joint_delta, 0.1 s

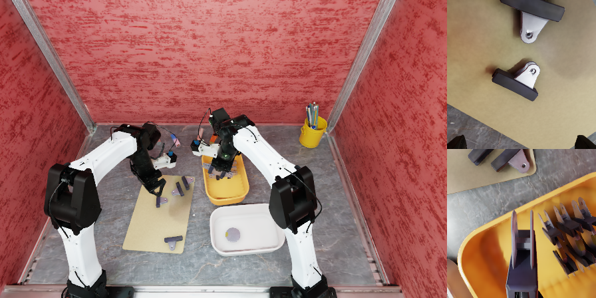R joints 30 122 117 -72 -9 -42, 386 -50 158, 12 23 -96, 96 -28 5, 7. L joints -16 115 96 -76 6 32, 340 187 105, -11 -7 -99, -73 -67 13, 79. Camera -128 -62 888, 63 0 -77, 0 -100 0

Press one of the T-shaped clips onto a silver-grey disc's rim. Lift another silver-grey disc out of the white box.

R503536547444592274493 L501526475552370677501
